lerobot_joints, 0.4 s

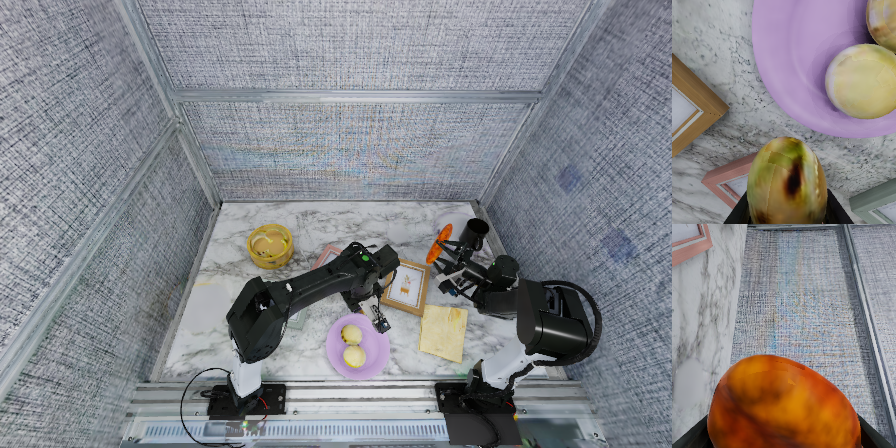R joints -15 96 27 68 -66 -88, 364 -247 178, 64 77 0, 3 -3 100, 80. L joints -56 108 92 -67 -2 96, 224 -9 127, 11 -9 -99, -48 87 -13, 38. Camera -125 71 886, 65 -1 -76, -1 -100 0
{"right_j1.pos": -15.1, "right_j2.pos": 95.9, "right_j3.pos": 27.4, "right_j4.pos": 67.9, "right_j5.pos": -65.8, "right_j6.pos": -88.2, "right_grip.pos": 84, "left_j1.pos": -55.8, "left_j2.pos": 108.3, "left_j3.pos": 92.3, "left_j4.pos": -66.8, "left_j5.pos": -2.4, "left_j6.pos": 95.7, "left_grip.pos": 40}

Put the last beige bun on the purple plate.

{"right_j1.pos": -15.1, "right_j2.pos": 95.9, "right_j3.pos": 27.4, "right_j4.pos": 67.9, "right_j5.pos": -65.8, "right_j6.pos": -88.2, "right_grip.pos": 82, "left_j1.pos": -69.3, "left_j2.pos": 115.2, "left_j3.pos": 98.1, "left_j4.pos": -73.5, "left_j5.pos": -2.6, "left_j6.pos": 94.8, "left_grip.pos": 34}
